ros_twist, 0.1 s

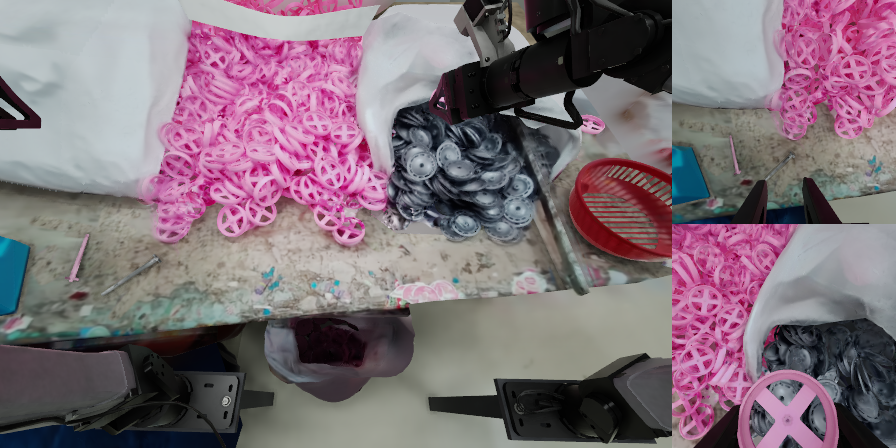R 414 -124 244, 66 29 -70, 39 -92 -1, 64. L 280 438 305, 48 -2 -88, -1 -100 2, 27. Camera 6 52 522, 53 1 -85, 2 -100 0

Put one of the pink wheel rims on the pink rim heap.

right_twist: {linear: {x: 0.031, y: 0.256, z: -0.131}, angular: {x: -0.03, y: 0.11, z: 0.37}}
right_gripper: {position: 0.046}
left_twist: {linear: {x: 0.000, y: 0.000, z: 0.000}, angular: {x: 0.00, y: 0.00, z: 0.00}}
left_gripper: {position: 0.028}
